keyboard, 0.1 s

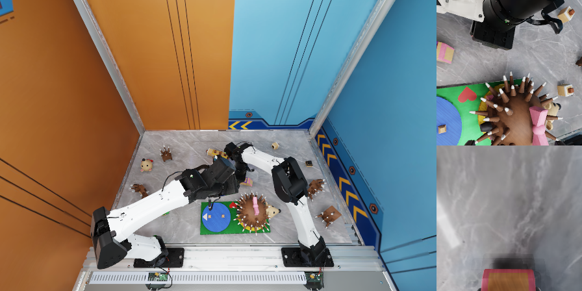R 105 861 485, 1 100 0, 24 0 97, 31. L 48 649 335, 48 78 40, 87 -50 -6, 56. Camera 884, 0 76 65, 100 1 0

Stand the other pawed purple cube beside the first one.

R> f2 x31 L> x1
